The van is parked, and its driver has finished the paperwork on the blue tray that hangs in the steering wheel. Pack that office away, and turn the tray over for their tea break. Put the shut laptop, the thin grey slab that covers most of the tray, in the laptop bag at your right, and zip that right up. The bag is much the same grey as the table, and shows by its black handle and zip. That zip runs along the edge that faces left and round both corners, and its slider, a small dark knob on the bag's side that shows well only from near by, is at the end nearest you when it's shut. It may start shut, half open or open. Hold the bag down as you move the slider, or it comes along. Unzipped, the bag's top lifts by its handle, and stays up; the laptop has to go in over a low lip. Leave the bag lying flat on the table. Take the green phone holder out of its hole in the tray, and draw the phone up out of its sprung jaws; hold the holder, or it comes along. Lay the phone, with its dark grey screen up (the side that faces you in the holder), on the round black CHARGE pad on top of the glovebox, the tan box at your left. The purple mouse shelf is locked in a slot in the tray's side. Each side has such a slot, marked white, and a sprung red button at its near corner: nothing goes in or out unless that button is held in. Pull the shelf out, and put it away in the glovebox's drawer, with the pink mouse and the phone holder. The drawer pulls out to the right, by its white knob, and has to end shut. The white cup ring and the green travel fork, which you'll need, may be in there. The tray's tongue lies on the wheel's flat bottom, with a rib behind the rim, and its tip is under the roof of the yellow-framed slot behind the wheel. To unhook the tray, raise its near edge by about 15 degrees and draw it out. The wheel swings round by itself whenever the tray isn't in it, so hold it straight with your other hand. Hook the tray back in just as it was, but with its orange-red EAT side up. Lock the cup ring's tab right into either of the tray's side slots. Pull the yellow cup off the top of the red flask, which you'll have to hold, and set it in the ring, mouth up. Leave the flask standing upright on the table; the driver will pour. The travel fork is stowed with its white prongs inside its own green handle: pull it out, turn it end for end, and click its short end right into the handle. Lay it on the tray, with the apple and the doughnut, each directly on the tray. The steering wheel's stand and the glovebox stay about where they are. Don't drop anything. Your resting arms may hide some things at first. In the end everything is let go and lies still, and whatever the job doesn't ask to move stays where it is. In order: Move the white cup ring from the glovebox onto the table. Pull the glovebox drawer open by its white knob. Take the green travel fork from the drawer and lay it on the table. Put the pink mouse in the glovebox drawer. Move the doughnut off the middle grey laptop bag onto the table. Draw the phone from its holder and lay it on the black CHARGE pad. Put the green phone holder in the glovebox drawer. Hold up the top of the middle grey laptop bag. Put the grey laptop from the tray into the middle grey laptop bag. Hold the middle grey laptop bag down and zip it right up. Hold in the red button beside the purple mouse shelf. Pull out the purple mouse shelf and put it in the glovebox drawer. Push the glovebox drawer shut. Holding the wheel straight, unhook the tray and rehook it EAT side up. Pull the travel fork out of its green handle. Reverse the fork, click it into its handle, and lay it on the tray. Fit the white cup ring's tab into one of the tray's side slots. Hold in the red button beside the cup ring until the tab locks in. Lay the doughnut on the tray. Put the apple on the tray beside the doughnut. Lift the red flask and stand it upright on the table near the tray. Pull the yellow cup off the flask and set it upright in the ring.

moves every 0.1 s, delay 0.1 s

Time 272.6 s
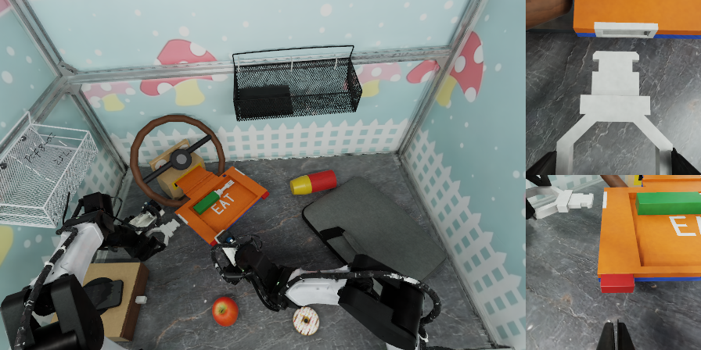C550 R463692338433542560567499575000 L412689347533587537575499434079

L500498499
hold
hold
hold
hold
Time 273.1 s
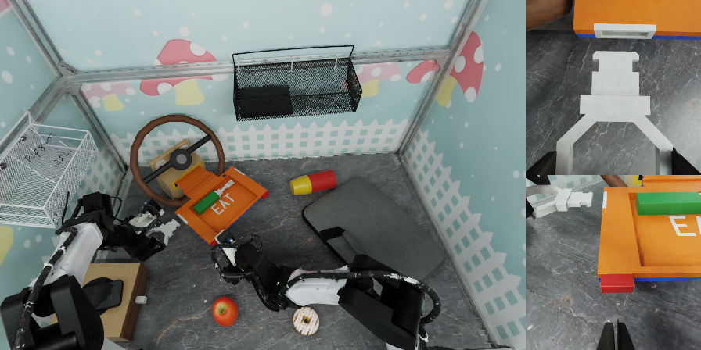C550 R463692338433542560567499575000 L412689347533587537575499434079

hold
L502501502501499501490
L504501503
L505502504
L506505504
L506507503500499500490
L506508502
